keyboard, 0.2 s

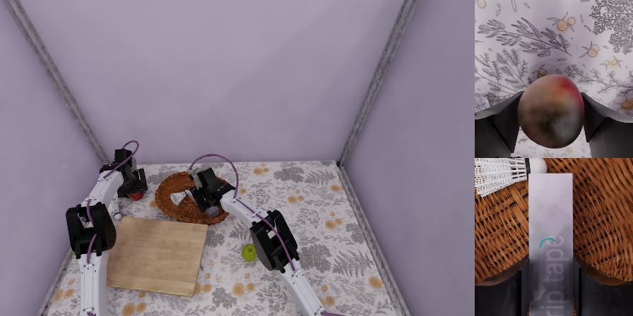R -157 846 582, -50 70 51, 75 5 66, 42. L -460 852 636, -17 88 44, 95 3 32, 65. Camera 885, -1 71 71, 100 1 0

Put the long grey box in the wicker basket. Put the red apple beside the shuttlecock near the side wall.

R> x42 L> z17
